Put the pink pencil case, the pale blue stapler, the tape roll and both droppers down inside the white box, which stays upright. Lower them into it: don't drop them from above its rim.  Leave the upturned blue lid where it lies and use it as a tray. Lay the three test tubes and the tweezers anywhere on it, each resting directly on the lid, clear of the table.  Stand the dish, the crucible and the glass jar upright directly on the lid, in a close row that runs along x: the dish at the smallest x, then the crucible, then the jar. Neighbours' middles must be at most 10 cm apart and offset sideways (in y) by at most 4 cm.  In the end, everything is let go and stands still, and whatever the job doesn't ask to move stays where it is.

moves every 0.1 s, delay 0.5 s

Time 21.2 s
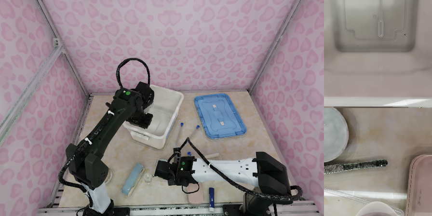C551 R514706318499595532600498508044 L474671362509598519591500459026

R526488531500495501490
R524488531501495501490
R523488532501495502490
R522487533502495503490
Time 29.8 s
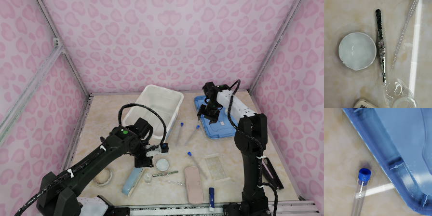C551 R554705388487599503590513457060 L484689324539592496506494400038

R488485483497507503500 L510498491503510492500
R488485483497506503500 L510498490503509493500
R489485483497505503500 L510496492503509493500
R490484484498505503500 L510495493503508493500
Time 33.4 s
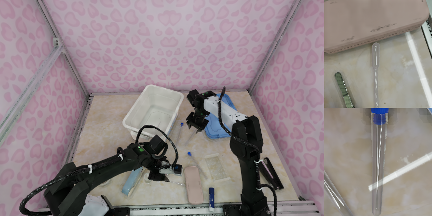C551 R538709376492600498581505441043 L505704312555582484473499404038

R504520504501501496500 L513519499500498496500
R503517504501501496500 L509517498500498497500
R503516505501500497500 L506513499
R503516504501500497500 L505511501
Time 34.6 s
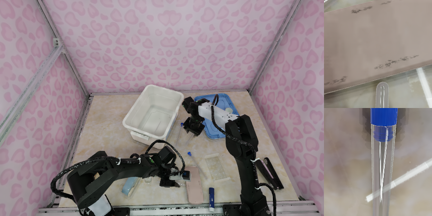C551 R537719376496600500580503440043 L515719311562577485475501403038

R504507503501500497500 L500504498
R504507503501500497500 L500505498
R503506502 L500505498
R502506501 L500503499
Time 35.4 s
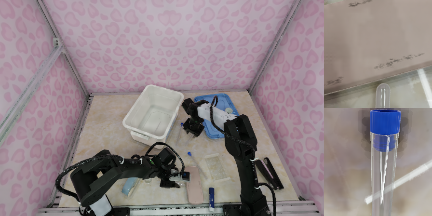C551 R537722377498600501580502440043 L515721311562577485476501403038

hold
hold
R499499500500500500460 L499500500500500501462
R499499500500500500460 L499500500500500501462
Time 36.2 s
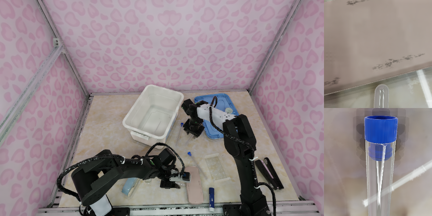C551 R538723377499600500580501440021 L515722311562577485476500403017

hold
hold
hold
hold
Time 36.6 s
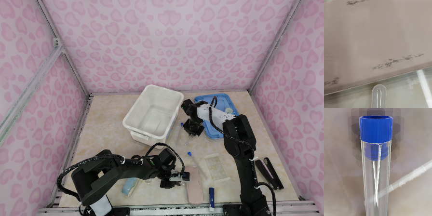C551 R538723377499600500580501440014 L515722311562577485476500403011

R502483502500499500490
R505467504500497500490
R515458510501490500490
R526456514500484500490
R536463515500479499490
R541468517500476499490
R541479516499473498490
R539486516499471498490
R538496517498469498490
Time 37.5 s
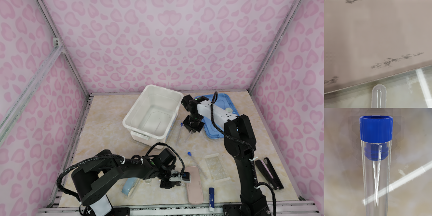C551 R538714380499600502584502446014 L515722311562577485476500403011

R539503518498469497490
R538510519498469498490
R536513519498469498490
R524510512499477499490
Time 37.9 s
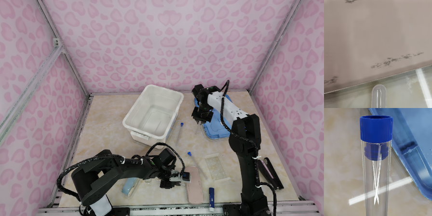C551 R551705388498600504593503464014 L515722311562577485476500403011

R518513510499480500490
R515514508499483500490
R513516511500484500490
R510513509500488501490
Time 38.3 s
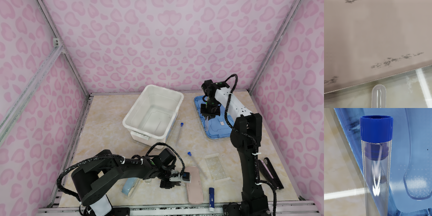C551 R563707395499600502599501489014 L515722311562577485476500403011

R509512508501493501490
R506510508502496501490
R503510508503497501490
R502513506502497501490
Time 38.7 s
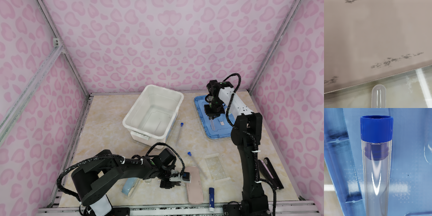C551 R568712397500600500600500506014 L515722311562577485476500403011

R503515503
R503515502
R503515502
R504514502
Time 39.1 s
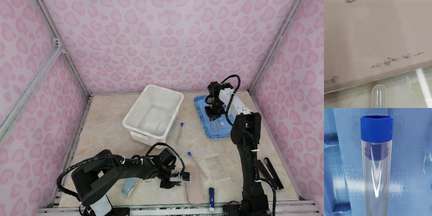C551 R570714398500600500599500511014 L515722311562577485476500403011

R504511502
R504508502
R504506502
R504506501
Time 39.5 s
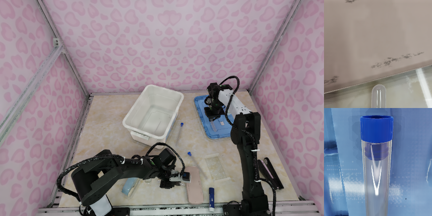C551 R570718399500600500599500512014 L515722311562577485476500403011

R504506500
R504506501
R503505500
R501504500
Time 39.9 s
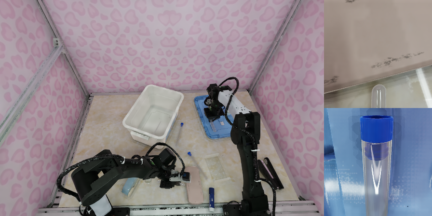C551 R570719399500600501599500513014 L515722311562577485476500403011

R499502499
R498501499
R498500499
R498499500
R498499500
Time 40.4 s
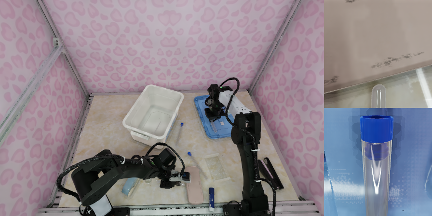C551 R571720399500600501599500513014 L515722311562577485476500403011

R498499500
hold
R499499500500500501514
R500499500500500501513
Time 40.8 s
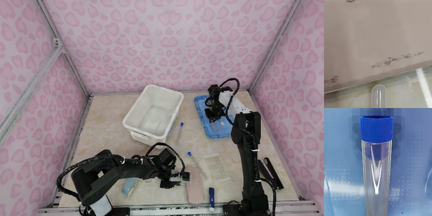C551 R571720399500600501599500513014 L515722311562577485476500403011

R499499500500500500511
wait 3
L501485501
L500470503
L501471502
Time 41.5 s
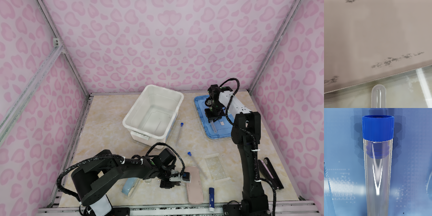C551 R571720399500600500599500513026 L515722311561577485476500403011

L504466508499498498490
L502469510497497500490
L502471511496496501490
L502465517497492500490
L500464519496490501490
L499463522495488501490
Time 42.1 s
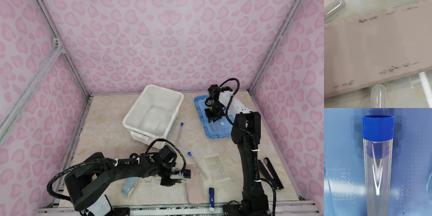C551 R571720399500600500599500513026 L516713312563577487477503403011

L496463525494485501490
L493464525494483501490
L491465524493482501490
R499485498 L491463528493481501490
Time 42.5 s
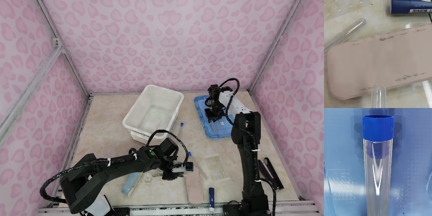C551 R571720399500600501599500513026 L518703317563577490482502402011

R498469496 L490463533493480500490
R490461488501503501500 L489467534493480500490
R483461479500505501500 L488475532492482500490
R482468474499505501500 L491487521492486501490
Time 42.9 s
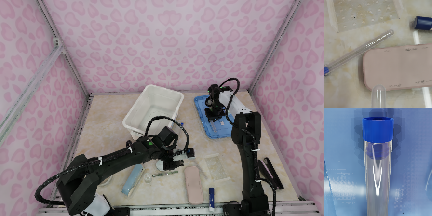C551 R571720399500600501599500513026 L518691326564577497497499400011

R476464472501506502500 L492491524491487500490
R474462472503508502500 L492493528491486500490
R471464469503511503500 L490490537492484499490
R467467470504512503500 L490488540492483498490
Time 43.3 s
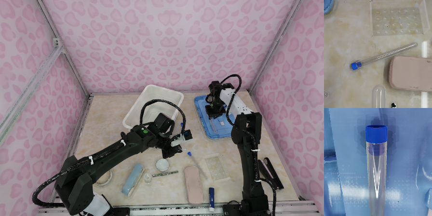C551 R570714399499600502599500511026 L515678337565576508516497401011

R465473469505512504500 L490491541492483498490
R466477470505513504500 L490495542492484498490
R466480470505513504500 L489500542492484498490
R467480473506514504500 L488502542492484497490
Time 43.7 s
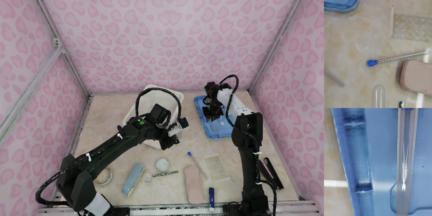C551 R562708391499600500600501505026 L512674346564576513530491405011

R467482472506514505500 L488503543493484496490
R467483471506514505500 L489504544493484496490
R467484471506514505500 L490508544494484495490
R467484471506514505500 L490512544494485495490
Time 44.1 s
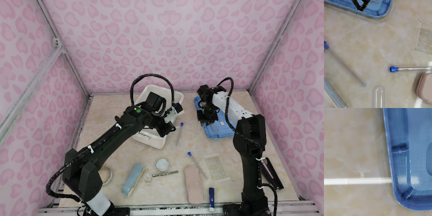C551 R551704380498600500600502496026 L509670360562576521545486412011

R468485471506514505500 L490519543495485494490
R469486470506514506500 L492521545496485494490
R470486470506515506500 L494524543497485493490
R470486470507515506500 L495527542498485493490
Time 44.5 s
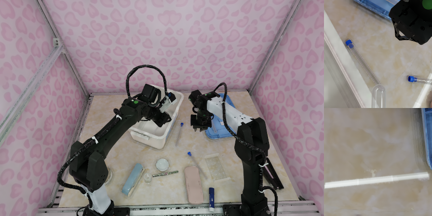C551 R541703371497600503599504485026 L504670373560575527559481422011

R470487471507515506500 L495528541499485492490
R471488471507514505500 L494533539499485493490
R473489472507515505500 L494540536497486493490
R474489473507515505500 L494544535497486493490
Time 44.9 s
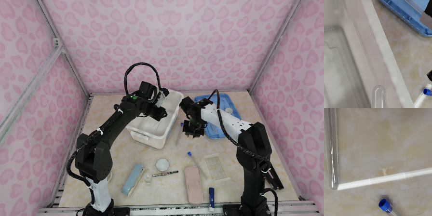C551 R530702361494600505597507476026 L500677383558576530569474433011

R475489472507515505500 L494545534497487493490
R475488473508515506500 L494544533498487494490
R476488472508515506500 L497544532499488494490
R476488473508516506500 L498545530499488494490
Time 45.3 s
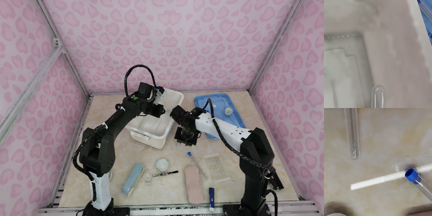C551 R519702350491599508593511466026 L498684393557574537577469444011

R485489484507513505500 L499534522500492495490
R488489486507512505500 L501532518500494496490
R490490488507512504500 L502529516501495497490
R490490487507511504500 L504530516501496497490
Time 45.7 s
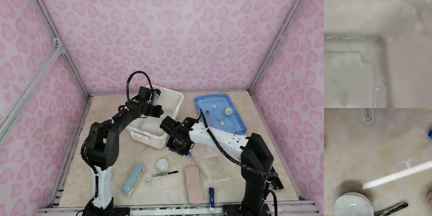C551 R509702340489599512589515457026 L496697402555573541582464455011

R492490490507508504500 L503527512500497498490
R495490492506507504500 L503525510
R497491496506507503500 L504519510
R497491494506506503500 L504517510502499498490
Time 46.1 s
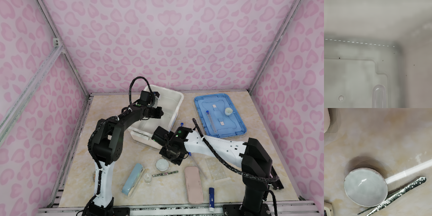C551 R502701333488598516584518449026 L497705406554572544584462461011

R497491494506505503500 L504517510502499498490
R497491495506504503500 L505516509
R499492496505504502500 L505515508
R499492496505504502500 L506515508
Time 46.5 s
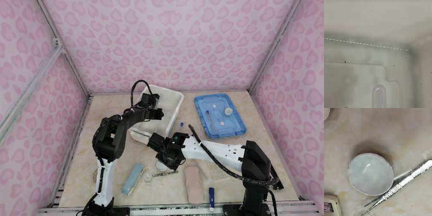C551 R499701329487598518580521444026 L497712408553572545584461463011

R499492496505504502500 L507515508
R500492499505503502500 L506512507
R501492501505502502500 L506509506
R502492503505502501500 L506504506502501498490
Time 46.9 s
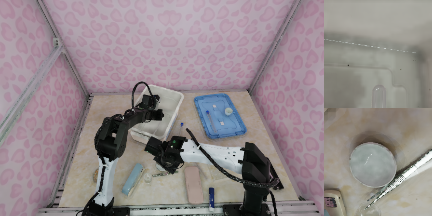C551 R496701326486597520579523443026 L497715409552572545585461464011

R503493503505501501500 L506503506502501497490
R503493503505501501500 L506503506502500498490
R503493503505501501500 L506503506502501498490
R503493502504501501500 L506503505
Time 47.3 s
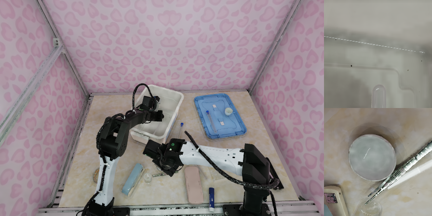C551 R495701324486597520577524441026 L497718410552573545585461464011

R503493501503501501500 L505502503
R502494501 L503500501
R501497500 L502498500
L502498500
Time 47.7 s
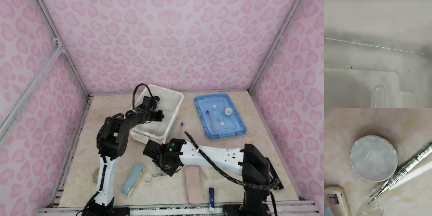C551 R495701325486597522577525441026 L497718411552572546585461464011

hold
hold
hold
hold
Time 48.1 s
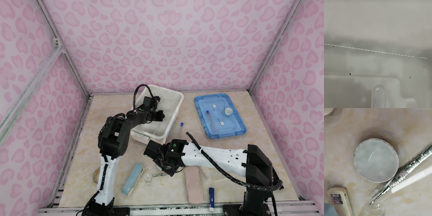C551 R496699325485596525576527441026 L498719411553571546584461463011

hold
hold
hold
hold
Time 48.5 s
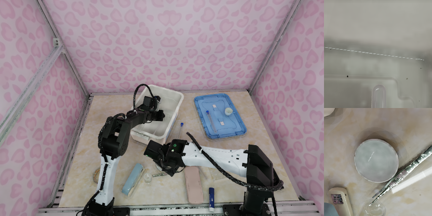C551 R496699325485596525576527441026 L499718412554571546584460463011

hold
R500501500499499500540 L499501499500499500516
R500501500500499500540 L499501499500499500516
R500501500499500500537 L499501499500500500513
R500501500499500500517
R500500500500500500509
hold
L499501499
L499502499
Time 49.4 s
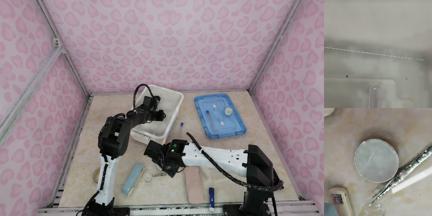C551 R496699325485596525576527441073 L499718412554570546584460463025

R500504503501500495500 L495490495
R500508507503501490500 L492479492
R501512511505502484500 L489464488
R502515514507503480500 L487447487
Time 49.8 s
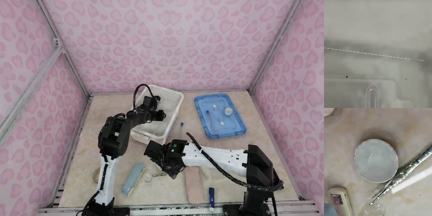C551 R496699325485596525576527441082 L499718412554570546584460463025

R506514511507503481500 L489444489
R508513512508503480500 L489443489
R511514513508503479500 L487449485
R509512513508503481500 L487460485
R510518513508503480500 L488456484
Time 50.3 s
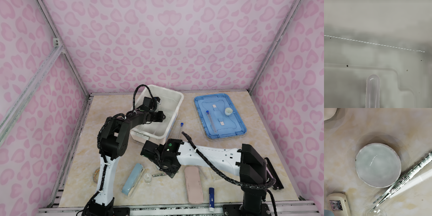C551 R494702327494596528578522441082 L498716409554572544584460464025

R510520512508503479500 L489450483
R509518512507502481500 L490452485
R509520509505502484500 L491446486
R511518506504501487500 L492444487
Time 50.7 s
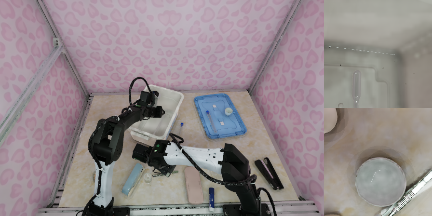C551 R493706331508594533579514441082 L496701406554570546584460462025

R509516505504501490500 L492446487
R507511504503501492500 L493456490
R506511504503501493500 L493461490
R505511503503500494500 L494466490
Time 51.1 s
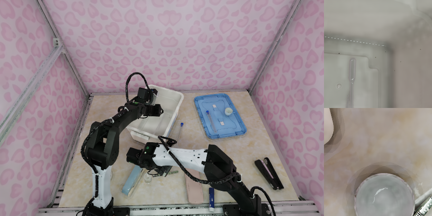C551 R493713334522590537579505439082 L495693402554572544584460463025

R505512503503500494500 L494466490
R505512503503500495500 L494464491
R506513502502500495500 L494464493503500499500
R507514502502500494500 L495465493503500499500
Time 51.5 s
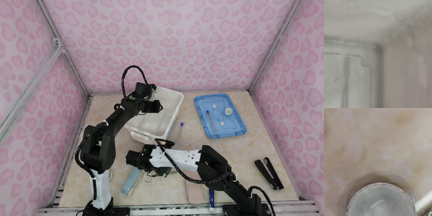C551 R494716334526589537579502439082 L494683399554571545584460463025

R508514501502500494500 L495467494503500499500
R508514501502500494500 L495468493503500499500
R508514501502500494500 L495467493503500499500
R508513501502500494500 L496469494504500499500
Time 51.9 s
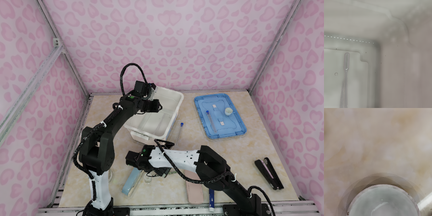C551 R494717335525589538579503439082 L493680397554572544584460464025

R508511501502500493500 L496471496504500499500
R509510501502500493500 L496474496504499499500
R509510501501500493500 L495476497503499499500
R508508501501500494500 L495476497503499499500
